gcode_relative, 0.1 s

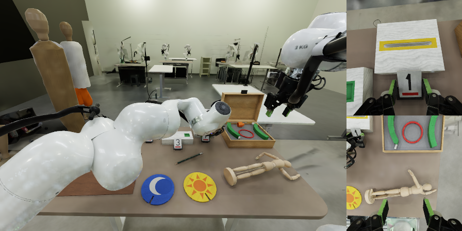R 444 -432 289, 17 0 -99, 4 -100 1, 65. L 635 -198 34, 57 -1 -82, -2 -100 0, 48. Camera -87 5 555, 89 0 -46, 1 -100 1

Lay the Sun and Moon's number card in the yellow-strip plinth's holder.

T1 G91 G1 X17.9 Y-9.7 Z-15.7 A-0.1 B1.1 C1.2 S42.4
T2 G91 G1 X-0.8 Y0.2 Z2.1 A0.0 B0.0 C0.0 S56.4
